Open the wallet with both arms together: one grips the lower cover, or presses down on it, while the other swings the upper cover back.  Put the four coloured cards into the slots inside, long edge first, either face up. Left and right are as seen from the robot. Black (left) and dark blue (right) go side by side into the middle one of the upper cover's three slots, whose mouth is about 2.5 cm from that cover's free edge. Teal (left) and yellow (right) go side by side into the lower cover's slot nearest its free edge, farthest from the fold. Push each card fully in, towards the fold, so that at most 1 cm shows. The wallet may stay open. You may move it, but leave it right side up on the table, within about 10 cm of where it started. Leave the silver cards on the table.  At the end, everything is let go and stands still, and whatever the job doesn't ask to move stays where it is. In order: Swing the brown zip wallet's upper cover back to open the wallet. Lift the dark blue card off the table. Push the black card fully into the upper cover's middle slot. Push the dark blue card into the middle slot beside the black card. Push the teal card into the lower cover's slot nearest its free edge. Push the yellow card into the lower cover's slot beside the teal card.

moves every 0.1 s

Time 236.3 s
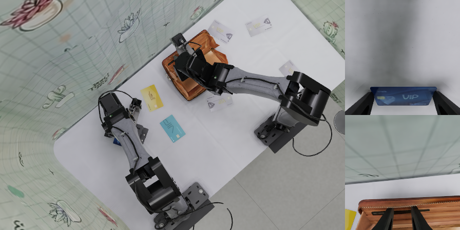C585 R504801325457572554582506557027 L460820256495599484595500469086

R496474508505501506500
R501473503505501506500
R510473493505501506500
R516475486505501505500
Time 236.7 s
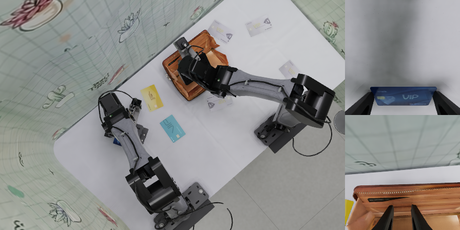C585 R509803320460576551581503558027 L460820256495599484595500469086

R509469492506502508500
R501464502508503511500
R494464512509505512500
R490466516509505512500
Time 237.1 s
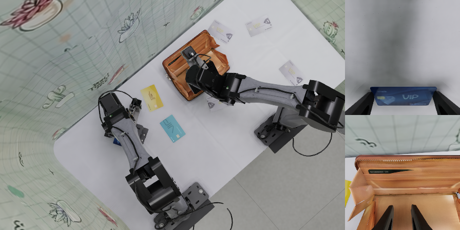C585 R514804314461578549580503559027 L460820256495599484595500469086

R487465519509505512500
R486464520510505513500
R485464520510504513500
R485464520510504513500
